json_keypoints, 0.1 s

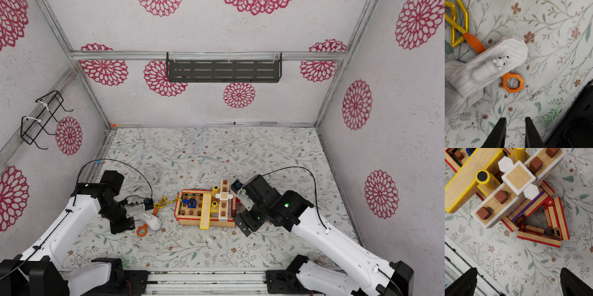R 172 -139 172, 32 30 -90, 69 -72 0, 91. L 167 272 96, 1 -15 -99, -91 -40 5, 21. Camera -130 -65 890, 63 1 -77, 0 -100 -1
{"right": {"points": [134.2, -175.8, 279.4, 133.9, -99.3, 171.6, 210.4, -179.6, 171.5]}, "left": {"points": [165.7, 289.5, 214.7, 147.9, 263.5, 97.1, 185.8, 280.3, 95.0]}}

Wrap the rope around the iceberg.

{"right": {"points": [134.3, -175.7, 279.5, 134.0, -98.9, 171.8, 210.9, -179.6, 171.7]}, "left": {"points": [153.2, 290.6, 187.4, 141.5, 262.6, 69.5, 179.9, 276.1, 69.5]}}
